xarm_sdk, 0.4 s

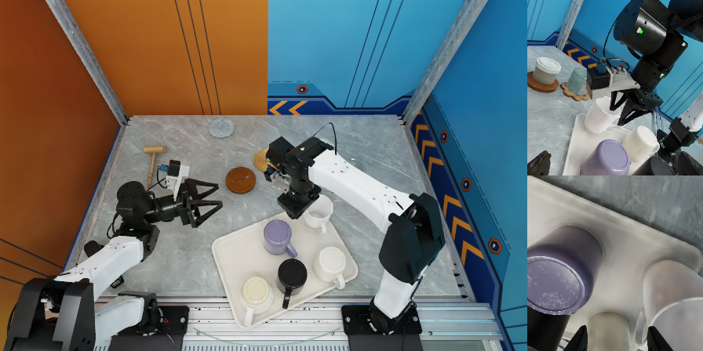R 258 -88 143, -1 -1 -100, 71 -70 0, 43. L 257 124 229, 28 -96 -1, -82 -25 51, 92. Camera -90 1 847, 55 0 -84, 0 -100 0
right.set_servo_cartesian([257.7, -87.9, 143.0, -179.9, 0.6, 45.6])
right.set_gripper_position(391)
left.set_servo_cartesian([257.0, 124.4, 228.7, 90.7, -59.3, 15.8])
left.set_gripper_position(836)

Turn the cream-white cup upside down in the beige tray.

right.set_servo_cartesian([259.5, -119.3, 159.4, -179.3, 0.4, 49.5])
right.set_gripper_position(381)
left.set_servo_cartesian([257.0, 124.4, 228.4, 90.8, -59.2, 15.8])
left.set_gripper_position(850)
